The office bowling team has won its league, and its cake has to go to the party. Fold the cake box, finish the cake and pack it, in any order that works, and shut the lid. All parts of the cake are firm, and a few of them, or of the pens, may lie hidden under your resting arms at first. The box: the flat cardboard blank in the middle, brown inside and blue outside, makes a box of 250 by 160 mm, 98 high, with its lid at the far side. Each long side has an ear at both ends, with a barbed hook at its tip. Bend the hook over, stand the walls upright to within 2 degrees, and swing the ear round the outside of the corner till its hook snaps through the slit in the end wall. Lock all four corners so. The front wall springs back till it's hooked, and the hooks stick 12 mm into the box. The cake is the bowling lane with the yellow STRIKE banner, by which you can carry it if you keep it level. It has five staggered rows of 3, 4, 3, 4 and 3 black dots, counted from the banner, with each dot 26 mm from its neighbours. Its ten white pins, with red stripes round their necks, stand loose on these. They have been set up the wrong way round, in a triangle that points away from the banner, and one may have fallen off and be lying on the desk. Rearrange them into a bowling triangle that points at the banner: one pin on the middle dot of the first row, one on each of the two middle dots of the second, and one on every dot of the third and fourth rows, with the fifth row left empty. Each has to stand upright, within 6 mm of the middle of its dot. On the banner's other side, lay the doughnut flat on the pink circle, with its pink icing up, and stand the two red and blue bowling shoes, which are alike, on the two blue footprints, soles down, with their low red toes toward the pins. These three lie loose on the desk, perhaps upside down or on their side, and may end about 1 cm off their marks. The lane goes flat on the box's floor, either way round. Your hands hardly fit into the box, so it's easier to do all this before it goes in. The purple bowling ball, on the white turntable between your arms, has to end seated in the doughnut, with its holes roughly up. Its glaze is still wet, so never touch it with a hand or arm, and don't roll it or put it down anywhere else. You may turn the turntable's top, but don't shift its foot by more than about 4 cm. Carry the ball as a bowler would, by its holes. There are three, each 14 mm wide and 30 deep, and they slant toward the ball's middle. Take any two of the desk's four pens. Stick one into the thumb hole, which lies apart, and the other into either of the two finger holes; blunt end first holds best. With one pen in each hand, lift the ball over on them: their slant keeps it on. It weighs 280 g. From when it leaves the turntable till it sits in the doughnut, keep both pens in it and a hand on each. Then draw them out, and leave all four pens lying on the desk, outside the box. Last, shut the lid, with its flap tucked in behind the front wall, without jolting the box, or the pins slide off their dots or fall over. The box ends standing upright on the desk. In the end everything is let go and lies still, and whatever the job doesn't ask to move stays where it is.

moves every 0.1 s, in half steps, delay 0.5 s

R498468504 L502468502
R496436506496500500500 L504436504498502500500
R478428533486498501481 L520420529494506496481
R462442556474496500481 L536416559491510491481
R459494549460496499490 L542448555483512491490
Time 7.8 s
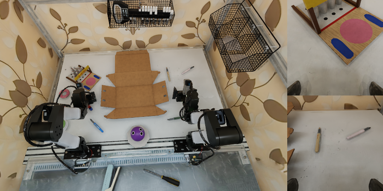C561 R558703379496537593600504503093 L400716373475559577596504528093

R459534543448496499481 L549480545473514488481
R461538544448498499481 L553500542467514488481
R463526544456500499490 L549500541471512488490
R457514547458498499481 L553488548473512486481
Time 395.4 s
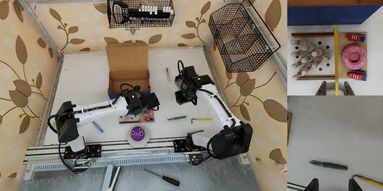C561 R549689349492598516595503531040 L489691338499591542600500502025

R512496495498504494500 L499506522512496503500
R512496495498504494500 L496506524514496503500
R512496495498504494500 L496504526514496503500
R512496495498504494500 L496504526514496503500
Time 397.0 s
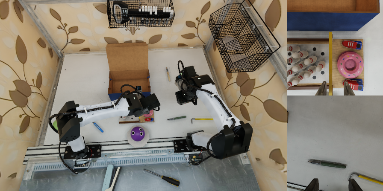C561 R550689348494599516595501531040 L491694341501588548600496504025

R506498498 L487512509503498508500
R506498498 L489510507504498506500
R504500498 L489508507504498506500
R504498498 L489508507504498506500
R504498498 L489508507504498506500
R506498498 L492508505504498506500
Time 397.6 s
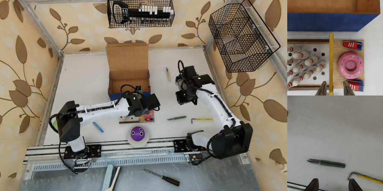C561 R551689348494599516595501531040 L491695341501588548600497504024

R506500498 L492508505502498506500
R504498498 L492508505502498506500
R504498498 L492508505
R504500498 L492508505
R504498498 L492506505
R504498498 L492506505
R504498498 L492506505
R504500498 L492506505
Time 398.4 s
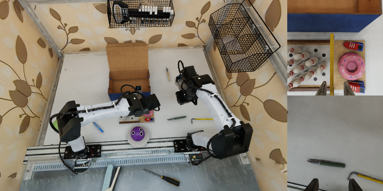C561 R551689348494599515595501531040 L491695341500587549600498504024

R506498498 L492506505
R504498498 L492506505
R504498498 L492504503
L494502502
L496502500
L496502500
L496502500
L496502500
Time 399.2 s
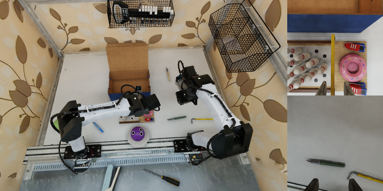C561 R551689348495599515595500530040 L491696342499587549600499505024

L496502500
L496502500
L496502498
L496502498
L496502498
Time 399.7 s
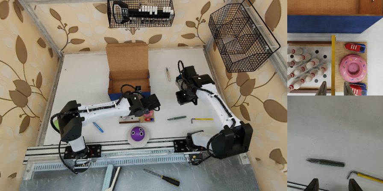C561 R551689348495599515595500530040 L490696342498587549600499505024

hold
L496516500
L496528502
L498528504
L506524506
L512518507502500494500
L514516505502502494500
L512518505502502494500
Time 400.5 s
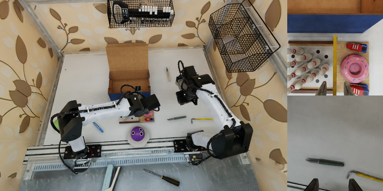C561 R551688348496599515595500530040 L489697342497587549600501505024

L512512505502502494500
L512512505
L514512505
L512510505
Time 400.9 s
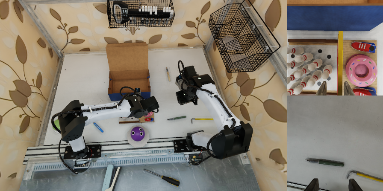C561 R551688348496599515595500530040 L488701342495587549600502506024

L512506505
L512502505
L510500505
L510500503
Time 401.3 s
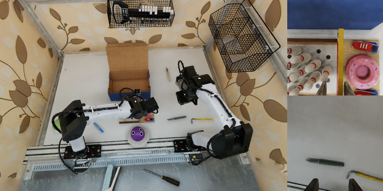C561 R551688348496599515595500530040 L488704342496587549600502506024

L508500503
L508500503
L508500503
L508500503
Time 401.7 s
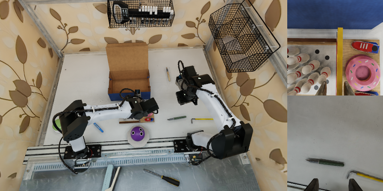C561 R551688348496599515595500530040 L489705342496587549600501506024

L508500503
L508498503
L506500502
hold
L502500500500500500492
L502500500500500500492
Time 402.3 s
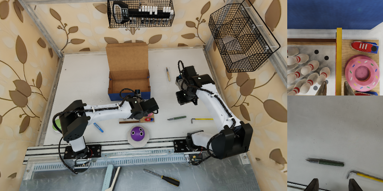C561 R551688348496599515595500530040 L489705342497587549600501505024

hold
hold
hold
hold
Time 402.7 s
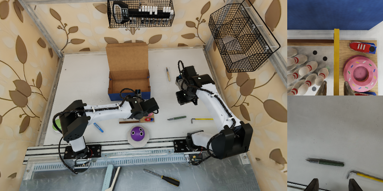C561 R551688348496599515595500530040 L489705342497587550600500505023

L502498500500500500494
L502498500500500500494
hold
L502496500
L502496500
L502496500
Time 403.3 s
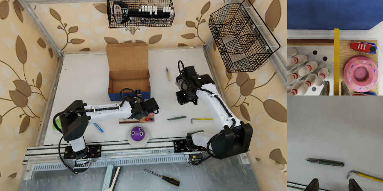C561 R551688348496599515595500530040 L489705342497587550600500505016

L502496500
L502496500
L502496500
L502496500
L502496500
L502496500500500498489
L502496500500500498489
L500496500500500500495
L500496500500500500495
L500496500500500500495
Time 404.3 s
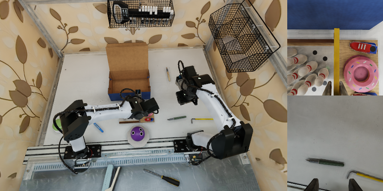C561 R551688348496599515595500530040 L489705342497587549600501505011

hold
hold
hold
hold
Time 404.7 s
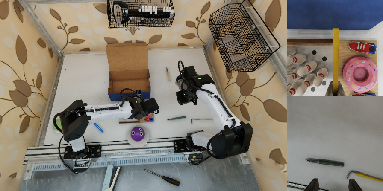C561 R551688348496599515595500530040 L489705343497587550600500505006

hold
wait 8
L502496500
L502492500
L502488500
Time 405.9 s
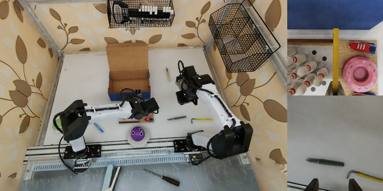C561 R551688348496599515595500530040 L489705342497587549600501505006

L502484502
L504478502
L506466500
L508454499502500494495
L508438495503500492495
L509426493505500492495
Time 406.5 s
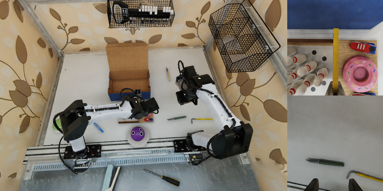C561 R551688348496599515595500530040 L489705342496587549600502505006

L507416492505500492495
L505406492505500490495
L500402496505498490495
L496402496505498490495
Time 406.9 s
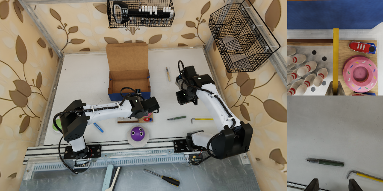C561 R551688348496599515595500530040 L488702342494588548600504505006

L494404496505498492495
L492408493505498492495
L490410501504500494495
L489412511504500494495
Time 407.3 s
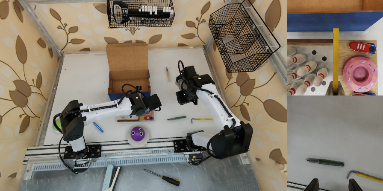C561 R551688348496599515595500530040 L490694341494588548600504504006

L482432535504500494495
L478454555
L473480572
L477486577
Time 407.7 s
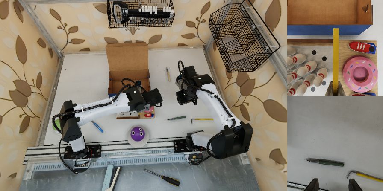C561 R551688348496599515595500530040 L490682341495588548600503505006

L489488577504506496495
L499490578504508494495
L505492582507508492495
L506490585507508490495
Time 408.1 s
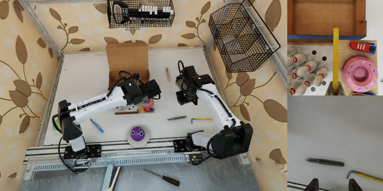C561 R551688348496599515595500530040 L487674347495587548600501507006

L506488589509508489495
L506486589509506489495
L508484585511506489495
L511484577511506489495
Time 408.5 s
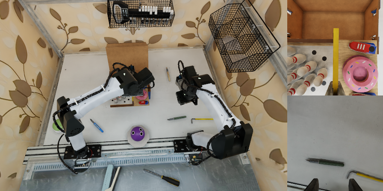C561 R551688348496599515595500530040 L481674358492588546600505508006

L514482561511508489495
L515482553511508489495
L517480549511506489495
L517480549513504489495
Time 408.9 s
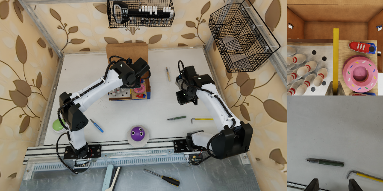C561 R551688348496599515595500530040 L478675369492589545600505508006

L517480543513504489495
L515480539513504489495
L515480539513504489495
L517478541513502489495
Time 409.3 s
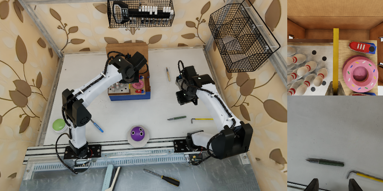C561 R551688348496599515595500530040 L476676376492589545600505507006

L517478539513502489495
L518478535513502489495
L514478531513502489495
L514478527513502489495
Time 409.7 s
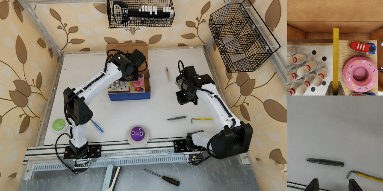C561 R551688348496599515595500530040 L476676379493589545600505506006

L516478527513502489495
L518478525513502489495
L518478525513502489495
L518478525513502489495
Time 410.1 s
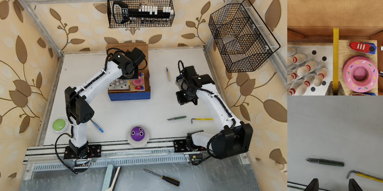C561 R551688348496599515595500530040 L476676382493589545600505506006

L518478525513502489495
L518478525513502489495
L518478525513502489495
L517480523513502489495
L515484519511500491495
L511488513506500494495
L508490507504500496495
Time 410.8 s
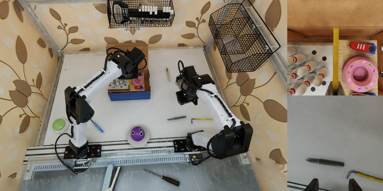C561 R551688348496599515595500530040 L475676382493589545600505506006

L506492506
L504496502
L504496502
L504496502
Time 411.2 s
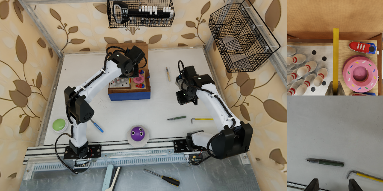C561 R551688348496599515595500530040 L477675384496588548600502505006

L504496502
L504496502
L504496502
L504496502
L504496502
L504498502
L502498502
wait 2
L504500502
L504502504
L504508504
L506514504
L504522504
L504528502
L500534498
L498534498
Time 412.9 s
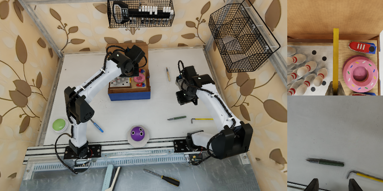C561 R551688348496599515595500530040 L477674385497587549600500505006

L498528498
L500524498
L500522498
L498520496
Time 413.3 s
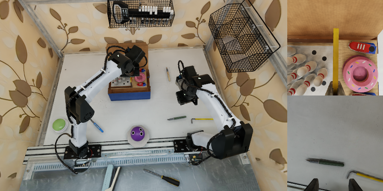C561 R551688348496599515595500530040 L478675386498587550600499505006

L496518494
L496514494
L496510496
L496508494
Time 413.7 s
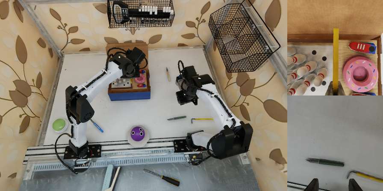C561 R551688348496599515595500530040 L478678386498587550600500505006

L496506494
L496506494
L494506494
L494506494
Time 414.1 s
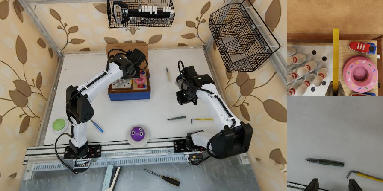C561 R551688348496599515595500530040 L479680386497587549600500505006

L494506494
L494506494
L495506492
L496504494
L496496496
L498490498
L498490496
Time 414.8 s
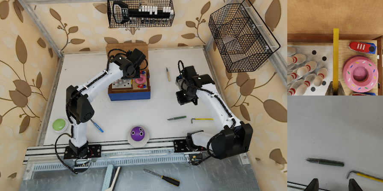C561 R551688348496599515595500530040 L479680387498587550600500505006

L498494496
L498500494
L498506494
L499508492
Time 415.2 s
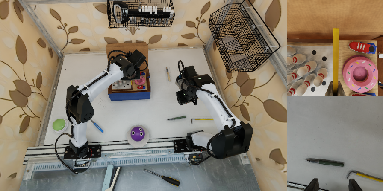C561 R551688348496599515595500530040 L478682386497587549600501505006

L498510494
L500510496504500496495
L500512498506500496495
L502510498506500494495
L504506500506500494495
L504504502508500495495
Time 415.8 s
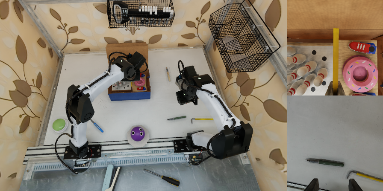C561 R551688348496599515595500530040 L478686386496588547600502505006

L504504502509500493495
L502508500506500494495
L502508500506500494495
L504504500506500494495
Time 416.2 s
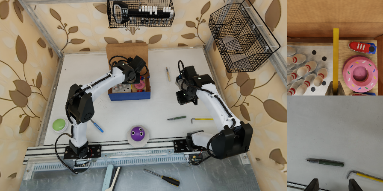C561 R551688348496599515595500530040 L478693385495588546600503505006

L506508502506500494495
L504510500506500496495
L504504500506500496495
L502504500
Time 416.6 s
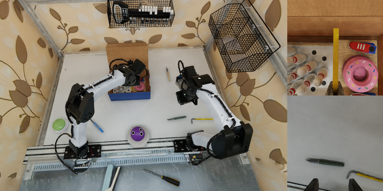C561 R551688348496599515595500530040 L478698385495588547600503505006

L502504502
hold
L502502500
L500506498
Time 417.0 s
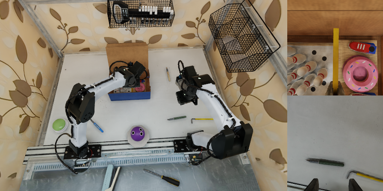C561 R551688348496599515595500530040 L478702385496588548600501505006

L500510498
L498514498
L500508498
L498506498
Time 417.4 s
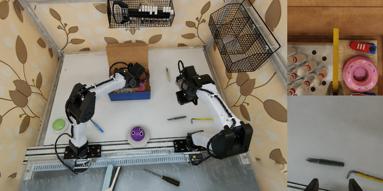C561 R551688348496599515595500530040 L478703386497587549600500505006

L498506496
L498506496
L498506496
L498506496
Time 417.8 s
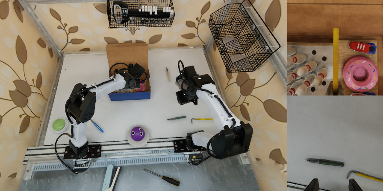C561 R551688348496599515595500530040 L478705386498587549600500505006

L498506498
L496506498
L496506498
L496504498
L498506498
L498506498
L498504498
L496506498500498500519
L496504498500498500519
L496506496498498500515
L493508489
L491510485494500504500
L491510485494500504500
L491510485494500504500
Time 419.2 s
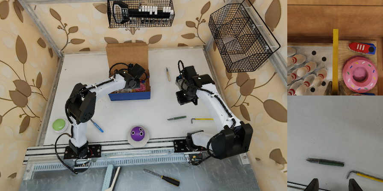C561 R551688348496599515595499530040 L479704387498586551600499505016

L491510483492500505500
L489510483492500505500
L489510483492500505500
L489510485492500505500
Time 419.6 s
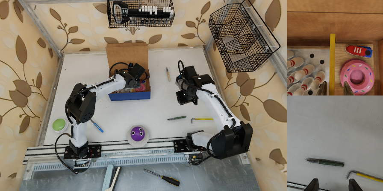C561 R551688348496599515595499530040 L479704388499585552600498505024

L489510483492500505500
L489510483492500505500
L489510483492500505500
L489510483492500505500
L489510483492500505500
L489510483492500505500
L491510485494500504500
L493506489
L496504494
L498502496
L500502496
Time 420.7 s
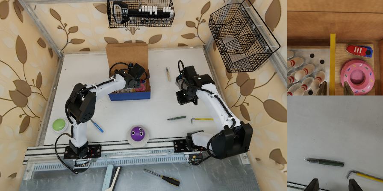C561 R551688348496599515595499530040 L479704387499586552600498505024

hold
hold
hold
hold
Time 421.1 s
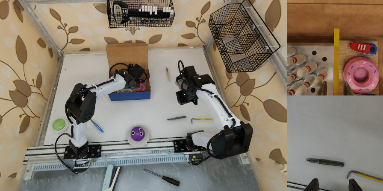C561 R551688348496599515595499530040 L478705386497586550600500505024

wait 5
R498506496500516502500 L500470500
R499512490498534504500 L500442500
R499518486496548504500 L502416500
R499524480494554504500 L508396507
R499526480492558503500 L498400496500508500500
R499524480492560503500 L487416481496516506500
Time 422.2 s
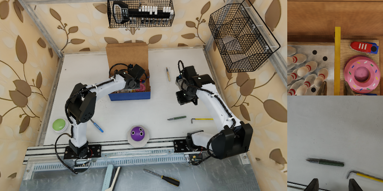C561 R551688348496599515596500529040 L478705386497587550600500505024

R501524480492560503500 L474456462491532515500
R499524480492560501500 L469484452489544519500
R501524478492562501496 L463506447489550521500
R501524478492562501500 L461520447486554523500
